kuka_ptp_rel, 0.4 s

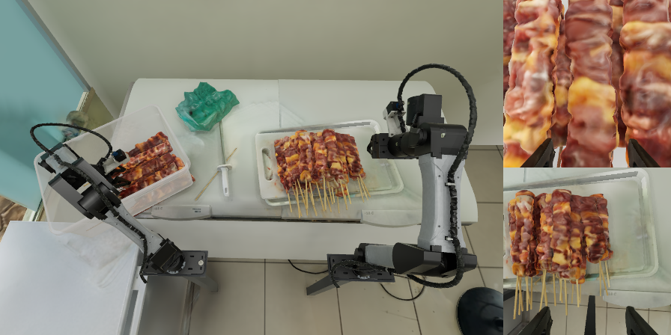R joints -4 77 99 -85 -6 -5, 276 -311 304, 46 7 -89, 5 -100 -5, 61. L joints 52 122 94 -77 34 114, 289 526 71, 30 -51 -80, -85 -53 1, 61. Camera -151 34 973, 47 3 -88, 3 -100 -2

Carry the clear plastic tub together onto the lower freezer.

R: PTP_REL {A1 8.23, A2 1.44, A3 -0.06, A4 2.57, A5 -1.36, A6 10.50}
R: GRIP(60.2)
L: PTP_REL {A1 -0.57, A2 -2.75, A3 4.60, A4 -5.54, A5 -1.14, A6 -1.08}
L: GRIP(60.3)
